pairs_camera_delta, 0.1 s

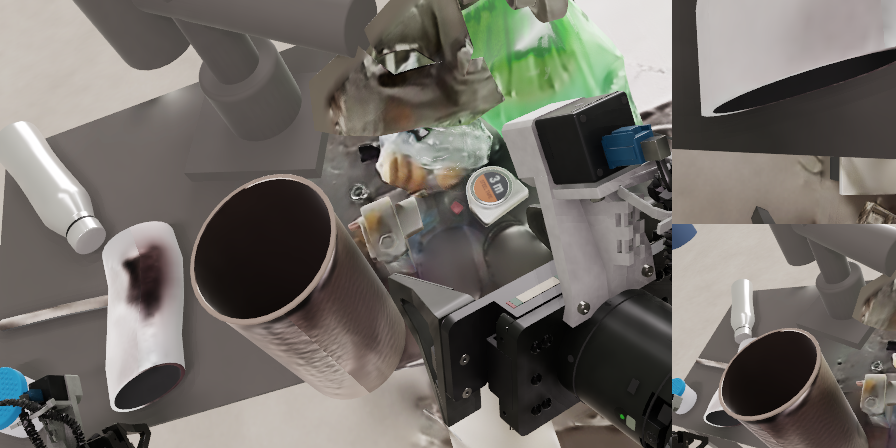R 78 18 404, -50 -40 77, 85 -38 36, 94. L -248 254 859, 22 -17 96, 86 -42 -28, 48. Camera 846, -30 -45 -84

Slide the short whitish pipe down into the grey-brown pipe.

R: position x=-4 y=-2 z=-8 rotation rx=+2.1 ry=-0.5 rz=-1.0 | L: position x=-3 y=-13 z=+6 rotation rx=+9.2 ry=-1.7 rz=+0.0 grip=-1
